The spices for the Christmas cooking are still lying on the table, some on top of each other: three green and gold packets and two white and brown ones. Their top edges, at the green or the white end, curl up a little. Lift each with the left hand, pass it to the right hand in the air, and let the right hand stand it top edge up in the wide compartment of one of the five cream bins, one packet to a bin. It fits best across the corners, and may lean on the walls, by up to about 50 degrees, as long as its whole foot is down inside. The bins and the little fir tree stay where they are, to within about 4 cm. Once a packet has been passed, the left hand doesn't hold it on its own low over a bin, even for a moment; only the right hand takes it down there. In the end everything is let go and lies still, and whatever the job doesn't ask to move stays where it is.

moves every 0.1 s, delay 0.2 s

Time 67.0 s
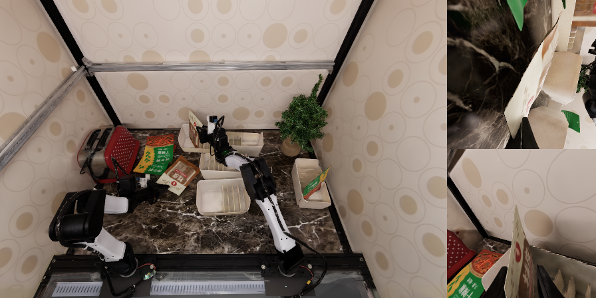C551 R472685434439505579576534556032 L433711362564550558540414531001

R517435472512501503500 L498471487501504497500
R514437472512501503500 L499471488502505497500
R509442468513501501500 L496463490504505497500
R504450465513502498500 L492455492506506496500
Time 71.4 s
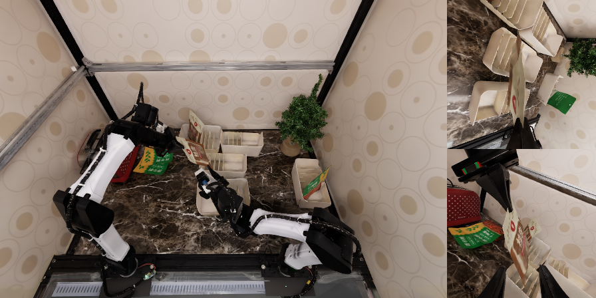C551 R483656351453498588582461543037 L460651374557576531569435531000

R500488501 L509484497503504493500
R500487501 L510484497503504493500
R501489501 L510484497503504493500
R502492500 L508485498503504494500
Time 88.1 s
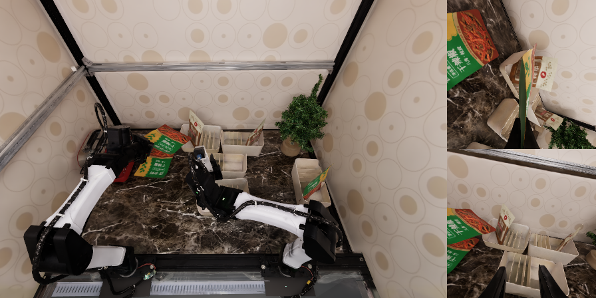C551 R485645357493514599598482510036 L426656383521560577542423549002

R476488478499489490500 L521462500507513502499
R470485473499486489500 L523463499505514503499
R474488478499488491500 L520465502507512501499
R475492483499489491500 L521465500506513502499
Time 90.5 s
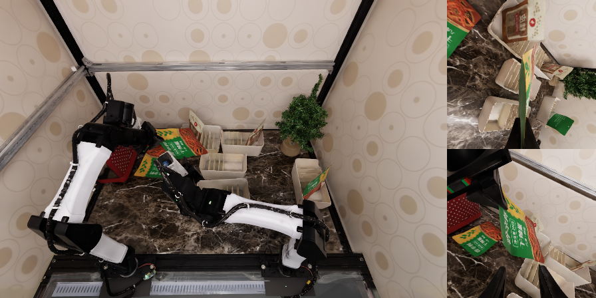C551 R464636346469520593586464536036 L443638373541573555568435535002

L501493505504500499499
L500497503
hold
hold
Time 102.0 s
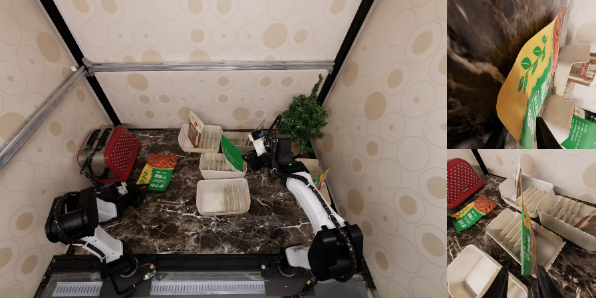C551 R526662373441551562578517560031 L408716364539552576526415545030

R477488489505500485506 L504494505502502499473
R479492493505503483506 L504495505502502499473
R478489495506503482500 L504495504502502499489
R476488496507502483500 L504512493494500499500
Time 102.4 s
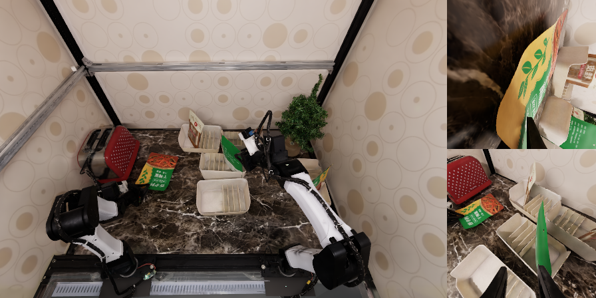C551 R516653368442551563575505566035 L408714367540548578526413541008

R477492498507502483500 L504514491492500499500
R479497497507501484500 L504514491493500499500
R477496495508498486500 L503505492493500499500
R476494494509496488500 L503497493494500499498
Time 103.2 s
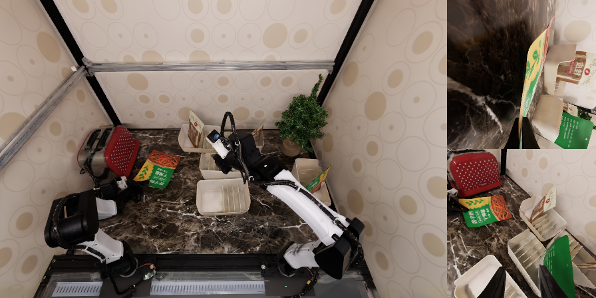C551 R493643361443550565564477573037 L408710368540548578526412541002

R465489495511489497500 L499473500
R462489498512489498500 L498465503
R466495504509492499500 L498454500503502500499
R473501510506496499500 L498445498504502500499
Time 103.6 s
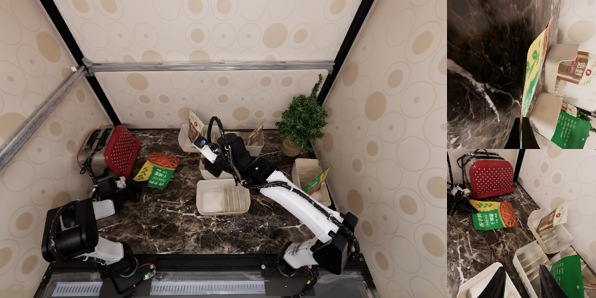C551 R483641357436547562553469579037 L409706366540553575524415547002

R480503515504499500500 L498439496506503500499
R487501511503500500500 L505433500507504500499
R492498507 L509428506509505499499
R496496504 L514423511510505499499
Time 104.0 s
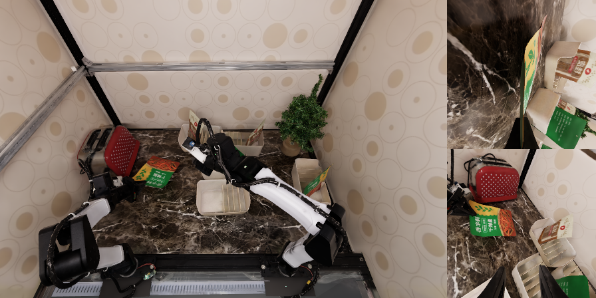C551 R475642360434544560548464580037 L410699361541559570523420555002

R497495503 L512432513513505499499
R497498503 L515432512512505498499
R497499502 L516431512511504497499
R498500502 L520422514511504497499
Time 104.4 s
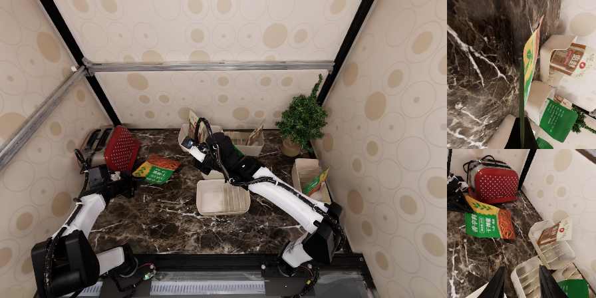C551 R474641360433543561548463579037 L413688360542563565524423559002

R499501502 L515428515515503498499
L509440514516502498499
L512443514513502497499
L520436517511503497499
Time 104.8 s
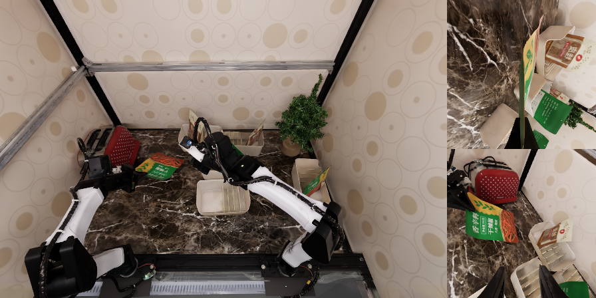C551 R473641360433543560548463580037 L418678361545565561524425562002

L527424523512505497499
L520433522514504497499
L521441522511503496499
L525446522507502496499
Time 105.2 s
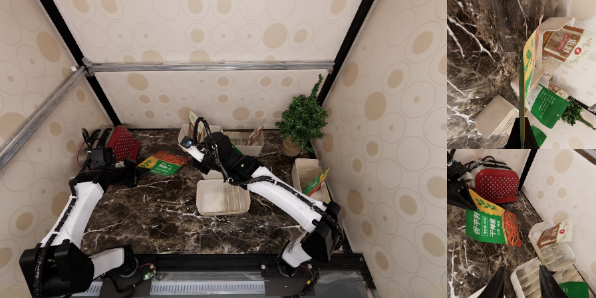C551 R473641361433543560548463580037 L423670361546568557526428565002

L531442525506503495499
L525443523510503495499
L520447522510501495499
L519453521510501495499
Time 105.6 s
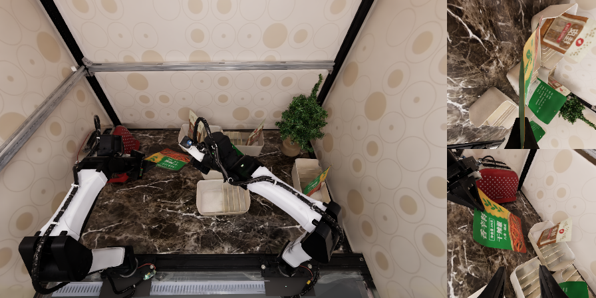C551 R473641361433543561548463579037 L431664365548573550529434569002

L521454522509502494499
L520454522511502494499
L516454521512501494499
L515455520513501493499
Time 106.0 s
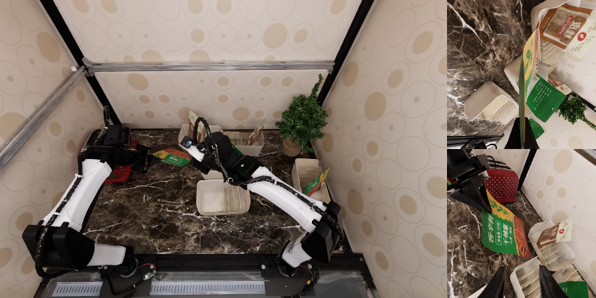C551 R473641361433543561548463579037 L436661367547576544530439573002

L514456519513501493499
L514457519514502493499
L514457520514502493499
L514457520514502493499
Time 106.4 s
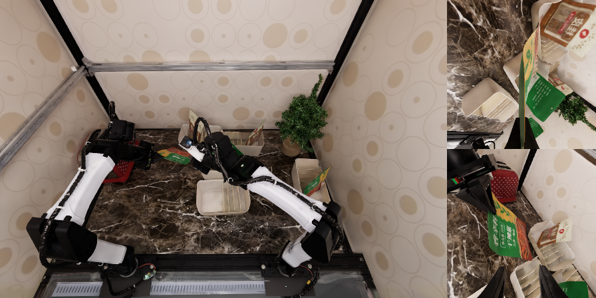C551 R473641361433543561548463579037 L439659368547578541531442575002

L512458519515501493499
L510459518515501492499
L508460517516501492499
L507460517516501492499
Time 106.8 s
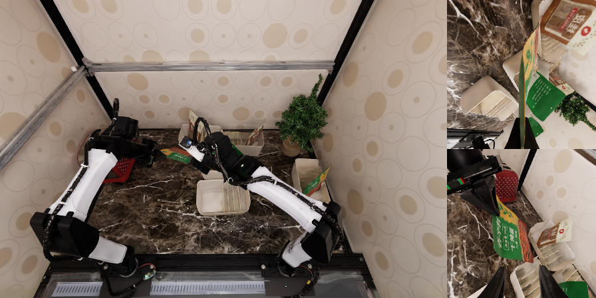C551 R473641361433543561548463579037 L441658369547579540531443576002

L508460518517501492499
L508459518517502492499
L507462517516502493499
L506468515515502494499
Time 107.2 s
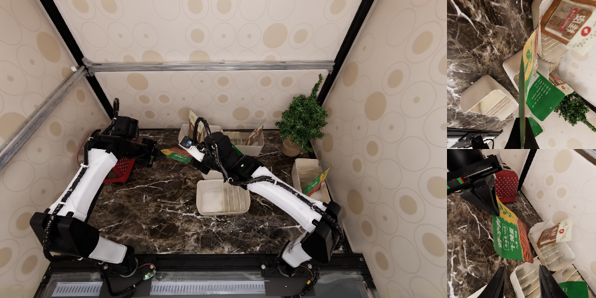C551 R473641361433543561548463579037 L441657369547579540530443576002

L505477512512502495499
L503484508508501497499
L501488506506500498499
L499492504505499500499
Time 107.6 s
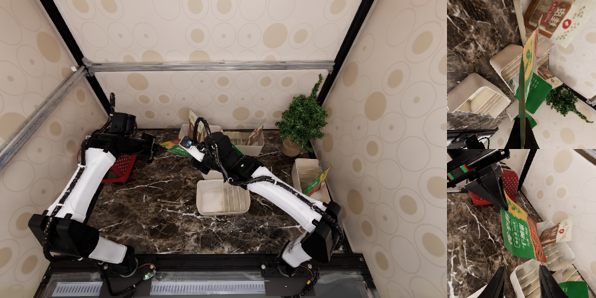C551 R473641361433543561548463579037 L443651372552572545529435570002

L498494503503499500499
L498497502
L498501501
L498502501
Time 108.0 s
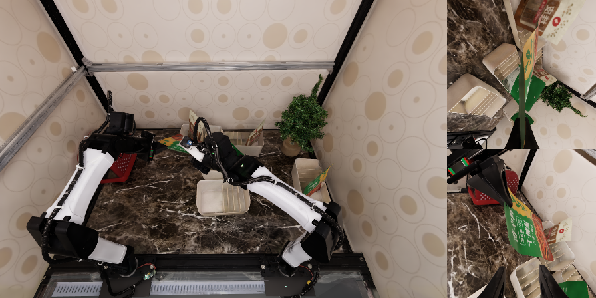C551 R473641361433543561548463579037 L444648373553569549528431567002

L499502501
L499502501
L499502501
L499502500
L499502500
L499503500
L499503500
L499503500
L500502500
L500502500
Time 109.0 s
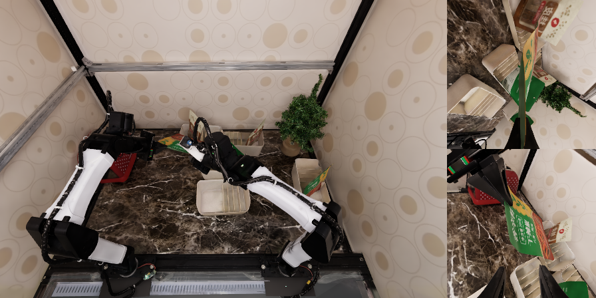C551 R473641361433543561548463579037 L444647373553569549528431567002

L500502500
R496501501505497495500 L500502500
R491503502511495489500 L500502500
R487505502515493485500
R485507501516492483500
R485506502516492484500
R486505504515493485500
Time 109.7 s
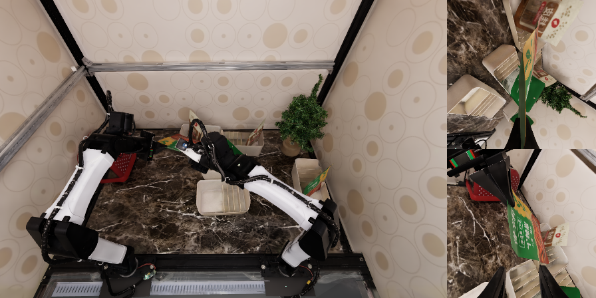C551 R470642361434544561541452578037 L443648373553569549528431567002

R485506509512495490494
R483508512508497493494
R482510515505498496487
R481511516503499498490
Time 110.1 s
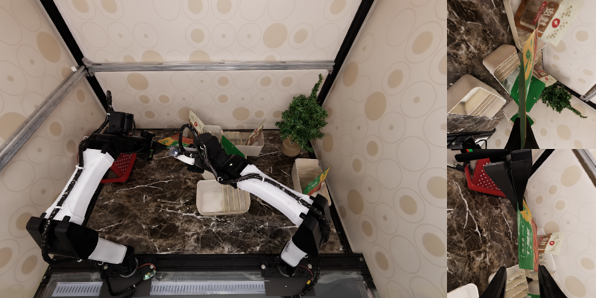C551 R466644363436545562528438573033 L443648373553570549528431567002

R486507512502499499487
R491503508501500500492
R496499503501500501481
R498497501501500501485
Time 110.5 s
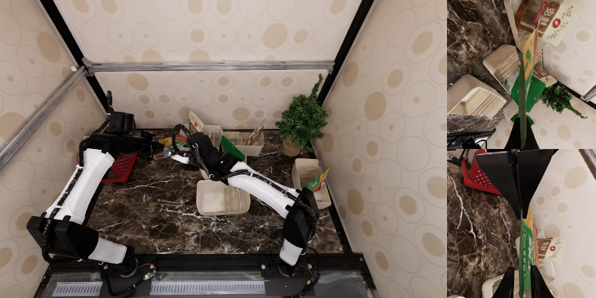C551 R460648368436545562524435572017 L443648373552570549528432567002

R500498501
R500498501
R500498501
hold
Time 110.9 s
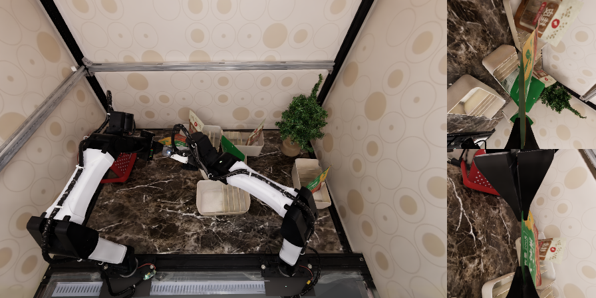C551 R460648368436545562525436572001 L443648373553569549527431567002

L500501499500501500524
L500501499500501500524
L500502499500501500517
R500495501 L500503498
R499493501 L500504498
R499493501 L499504498
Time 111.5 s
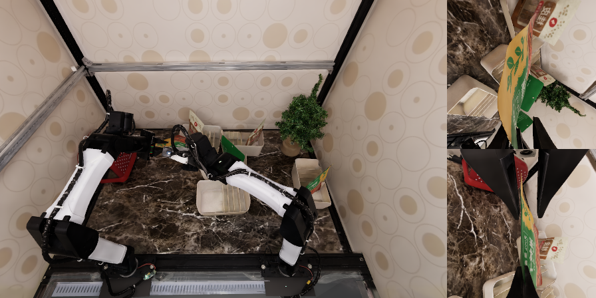C551 R460649368437547562524436573001 L444647374553568550528430566024

R499493500 L491494490498499501508
R499493501 L483484482498499501508
R499493501 L482480480
R507488496497502505500 L482478471
R514483490493504508500 L482482462
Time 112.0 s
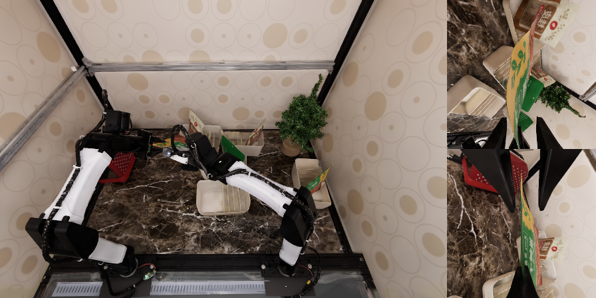C551 R460649368437547562524436573001 L440645373552569550527431567032

R518480486490505510500 L482486459
R526476481486507512500 L481494457
R531476478483508513500 L481501455498503500500
R527484480484507510500 L485508462497503499500
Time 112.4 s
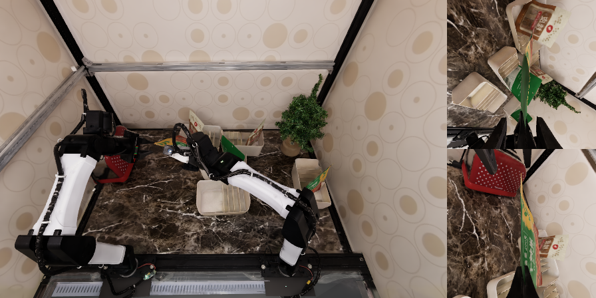C551 R462646366436546562529440574001 L433639364551568552527430566032

R527491479482507510500 L481515481496503499500
R527497478480507509500 L477518500496504499500
R525500480481506508500 L477519509496503499500
R526500479482506508500 L477520516495504499500
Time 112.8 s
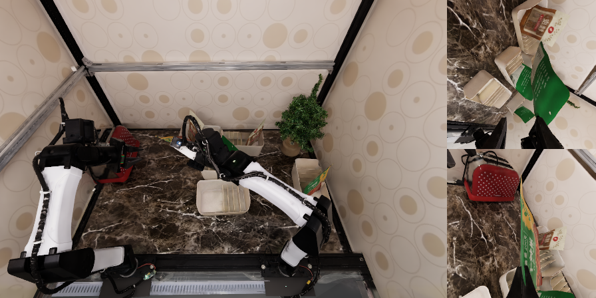C551 R468639362435545562542453578001 L425638356551567554526429565032

R525501479482506508500 L478515519497504499500
R525504478481506508500 L474512523499504499500
R520506483484504506500 L483508515499503499500
R523507480482505507500 L494505506499504499500
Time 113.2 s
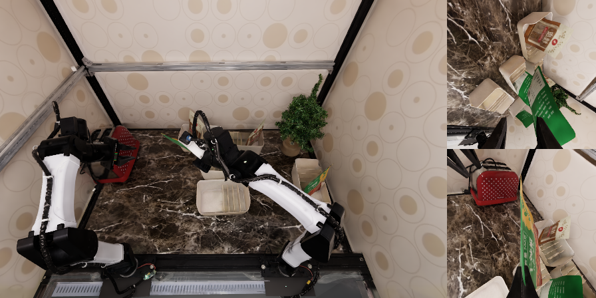C551 R475635358434546560550468580000 L415643363551569551526431567032

R527507477479506509500 L504501498499503499500
R533507472476508511500 L505499496499502498500
R536506469474509513500 L504500496498502498500
R525507476480506510500 L504500496498502498500
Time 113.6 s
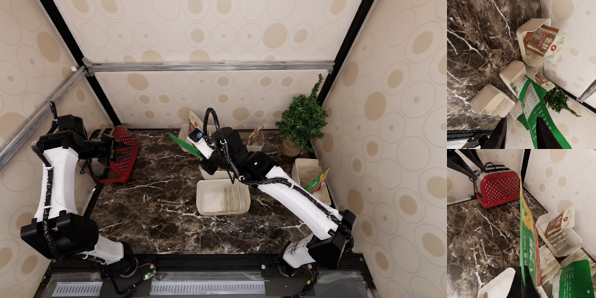C551 R481634354434548557557483580000 L412645366551569551528431566032

R522511477480505509500 L503501497
R518515480480505508500 L502502499
R519518480480505507500 L501503500
R515515483484503505500 L500502500
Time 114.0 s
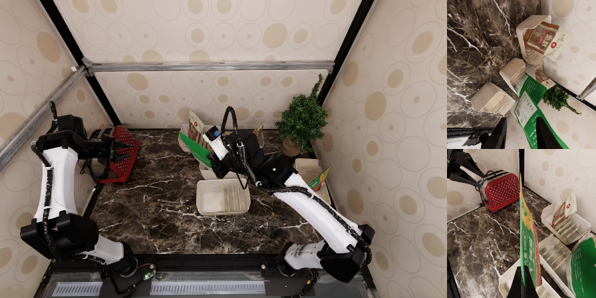C551 R489631348432548555564502577000 L412644365553569550528430566032

R513513483486502505500
R511513485487502504500
R511514485487502503500
R511513486487502503500
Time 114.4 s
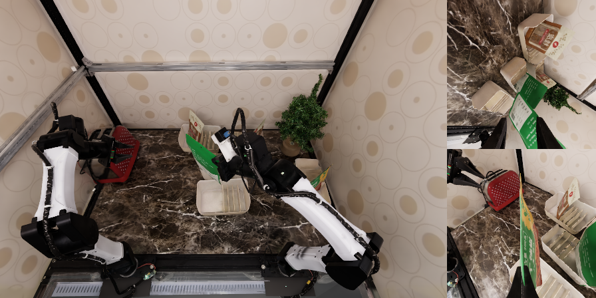C551 R494633345431549553567514573000 L413645365553569549528431567032

R511513486488502503500
R511514486488502503500
R511515486488502503500
R508514488489501502500
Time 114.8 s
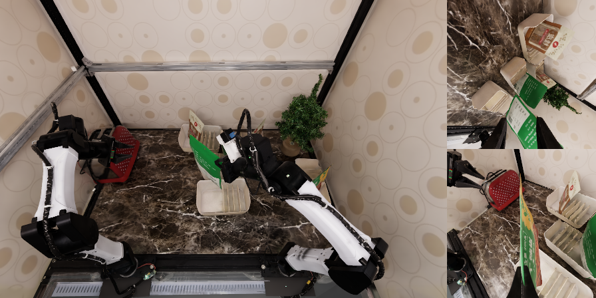C551 R496633343430549552568522570000 L413645365553569549528431567032

R505514490491500501500
R503513491492499500500
R502513492493499500500
R503513492493499499500
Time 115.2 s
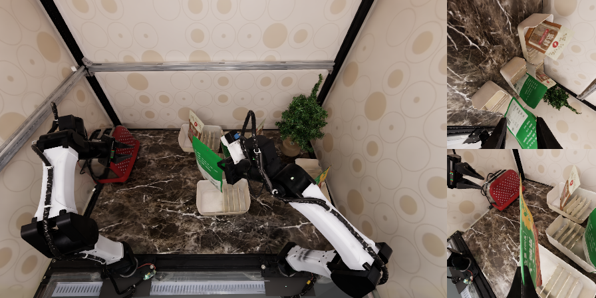C551 R498633342430549552569526568000 L413645365553569549528431567032

R503512492494499499500
R502511493494499499500
R502507495496500500500
R501503497
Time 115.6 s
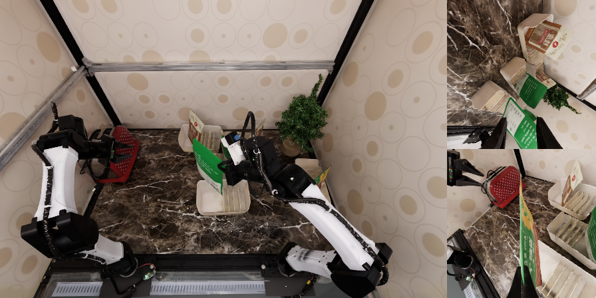C551 R498635341430551550568528567000 L413645365553569549528431567032

hold
hold
hold
hold
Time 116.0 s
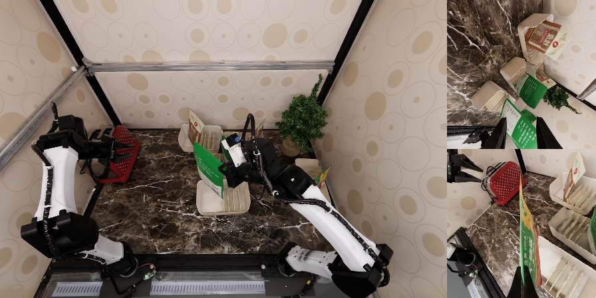C551 R499636339430553548568531566000 L413645365553569549528431567032

R500503501503501502500
R501506501505501505500
R501515501505502505500
R499518503505501505500
R497520506505501505500
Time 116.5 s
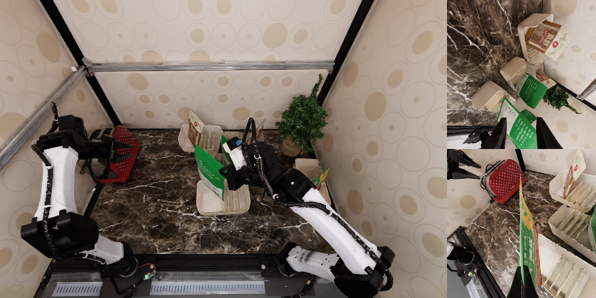C551 R500641338430552548568531566000 L413645365553569549528431567032

R496523507505501505500
R494524506504500505500
R493522504504498506500
R494519505503497508500
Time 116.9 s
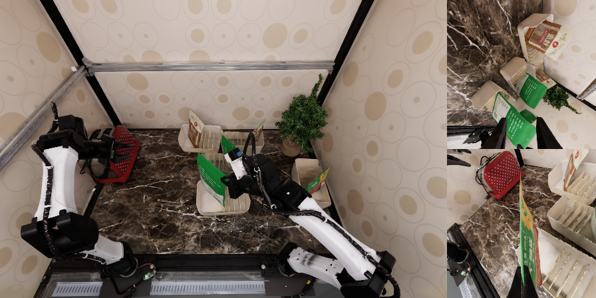C551 R501653337430553548569532566000 L413645365553569549528431567032

R497517507502497509500
R503517512500499509500
R508518515499500509500
R507514514499500508500
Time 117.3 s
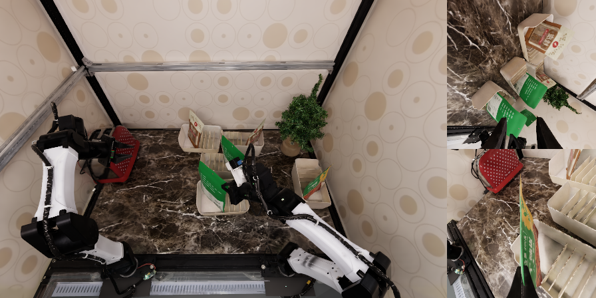C551 R501665338428552546567535565000 L413645365553569549528431567032

R505511511500500507500
R501505508501499505500
R500502506501499503500
R499500505501499502532
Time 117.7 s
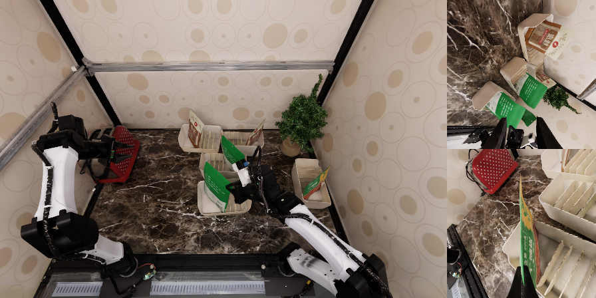C551 R505672341427550546567542561000 L413645365553569549528431567032

R498500503501499501532
R498502502500499501521
R499507500
R500509499497499498500
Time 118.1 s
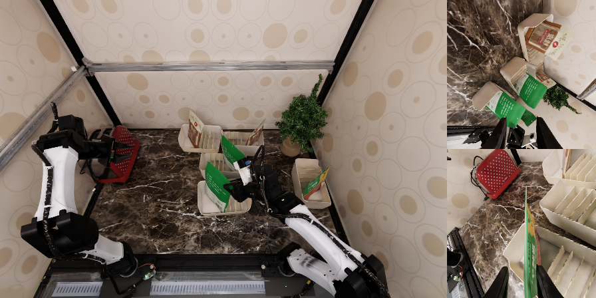C551 R505670343425546547565543563031 L413645365553569549528431567032

R501511499497500497500
R512501493497500497500
R522490486497500497500
R531478480498500497500
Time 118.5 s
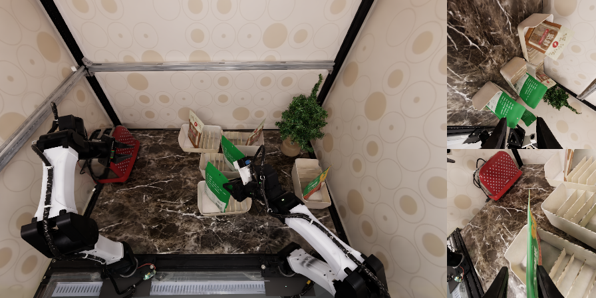C551 R505670343424545547564543563031 L413645365553569549528431567032

R531466475
R528458471500497496500
R525458468498496494500
R520478472496496495500
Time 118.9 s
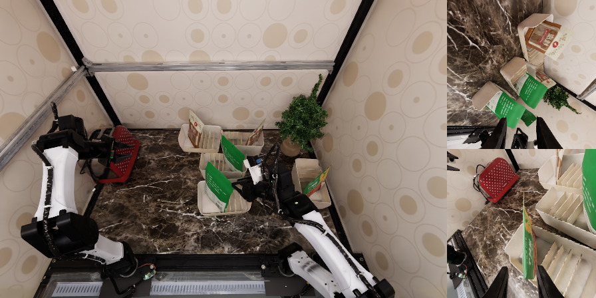C551 R514661340426544550567542561031 L412645365553569549528431567032

R516500477494496496500
R512519482492496497500
R508519486493496498500
R506517488494496499500
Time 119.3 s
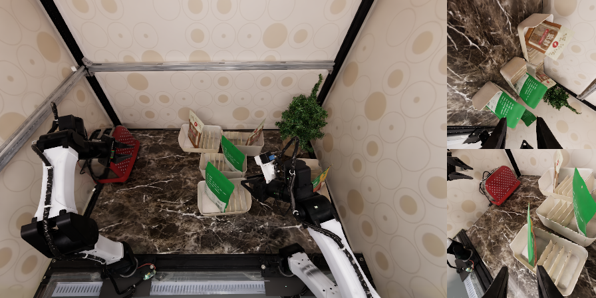C551 R521650334426543552567539563031 L412645365553569549528431567032

R505515489495496499500
R506513489496496500500
R505512490497497500500
R502510490497497500500
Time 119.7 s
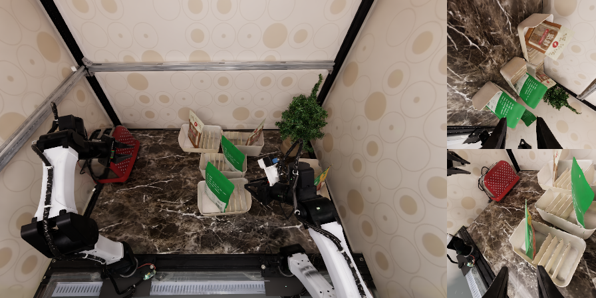C551 R524653333426545550567542562031 L412645365553569549528431567032

R499508491497496500500
R499507493497497499500
R499508494497498499500
R499508494497498499500
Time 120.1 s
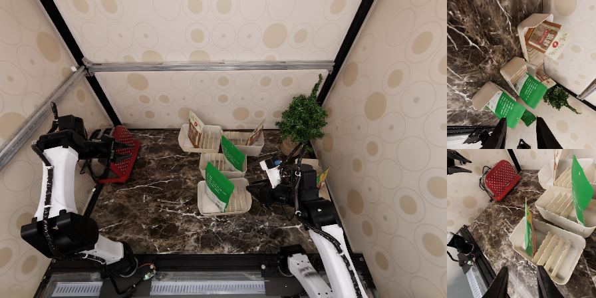C551 R525653332425544549566542563031 L412645365553569549528431567032

R499507494497498499500
R499506495497498499500
R499504496
R500502498
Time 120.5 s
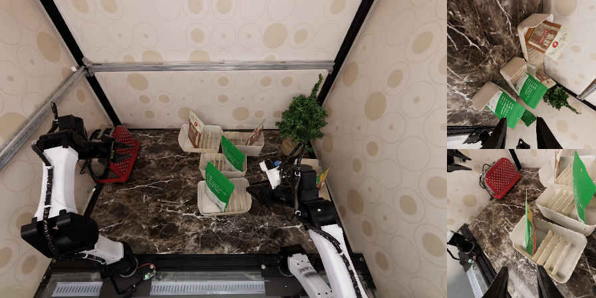C551 R525655331425545548565542563031 L412645365553569549528431567032

hold
hold
hold
hold
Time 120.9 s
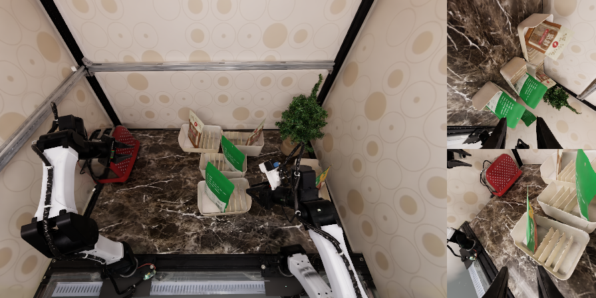C551 R525655330424547546565543563031 L412645365553569549528431567032

hold
hold
hold
hold
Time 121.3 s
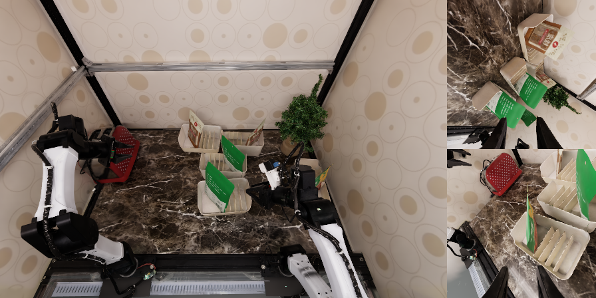C551 R525656330424547546565543563031 L412645365553569549528431567032

hold
hold
hold
hold
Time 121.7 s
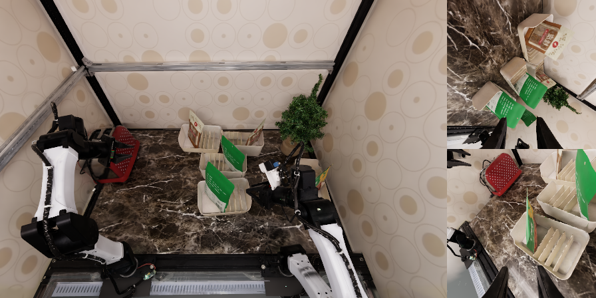C551 R525656330424547546565543563031 L412645365553569549528431567032

hold
hold
hold
hold
